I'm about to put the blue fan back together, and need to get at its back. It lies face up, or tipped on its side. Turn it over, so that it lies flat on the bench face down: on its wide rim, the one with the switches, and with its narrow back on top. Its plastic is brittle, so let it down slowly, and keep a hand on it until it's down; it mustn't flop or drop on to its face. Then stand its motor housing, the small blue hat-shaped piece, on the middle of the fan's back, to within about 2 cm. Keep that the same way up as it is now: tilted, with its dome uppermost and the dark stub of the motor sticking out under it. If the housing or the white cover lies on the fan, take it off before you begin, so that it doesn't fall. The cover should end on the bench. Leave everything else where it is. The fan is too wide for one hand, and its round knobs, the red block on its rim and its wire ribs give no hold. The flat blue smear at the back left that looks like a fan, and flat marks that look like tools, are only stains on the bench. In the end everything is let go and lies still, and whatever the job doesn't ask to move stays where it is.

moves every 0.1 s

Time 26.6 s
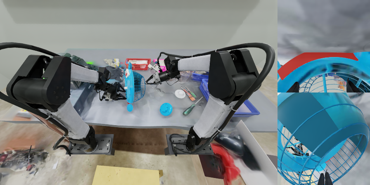C553 R511608351410542493533578554000 L479631343571570510484502599060

R492491484497498504500 L511486497502502494500
R494493485497498503500 L511485498502501495500
R494493485498497503500 L511485499502501495500
R494494485499497503500 L510485499502502495500
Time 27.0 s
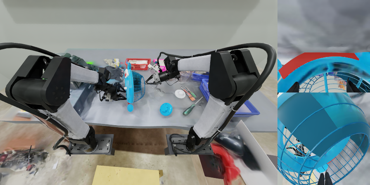C553 R511608350409542493532579553000 L480631343572569510484502599060

R494494486499497503500 L509486500502502495500
R495495488499498502500 L507489500502501496500
R497496493 L505492501501501497500
R499499496 L502495501
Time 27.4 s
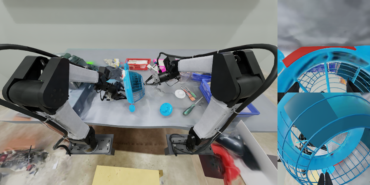C553 R509606347409540491529580553000 L482628342574567510486502599060

L501498501
L500499502
L499499502
L499499502
L499499502
L500499502
L500499502
L499499502
L499499502
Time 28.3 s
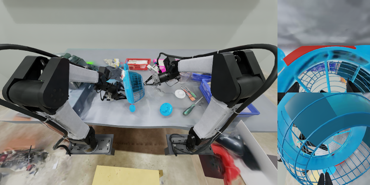C553 R509606347409539491529580553000 L482628342575566509486502599060

L500499503
L499500502
hold
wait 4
L491492499500499502500
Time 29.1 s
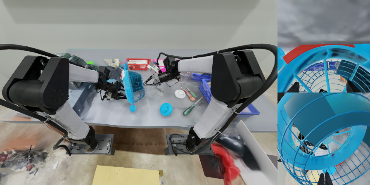C553 R509606347409540491529580553000 L482627343575566510486501599060

L483482498501498504500
L473464498503496506500
L465451501505495508500
L469442504507495508500
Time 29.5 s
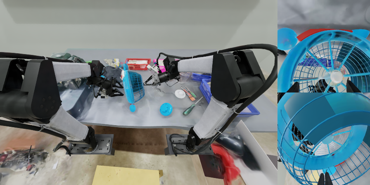C553 R509606347409540490529580553000 L476613340573568510483505598060

L476442505508497507500
L486445505506498505500
L492448506505498503500
L500459508504499500500
